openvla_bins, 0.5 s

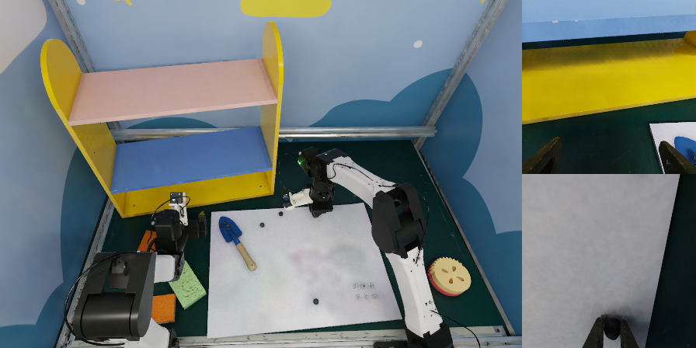R 178 125 1009, -1 64 77, -9 -76 64, 13. L -227 123 941, 0 -39 92, 100 -1 -1, 92. Camera 875, 2 -64 -77

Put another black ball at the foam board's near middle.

126 129 86 128 128 128 25 128 128 128 128 128 128 255
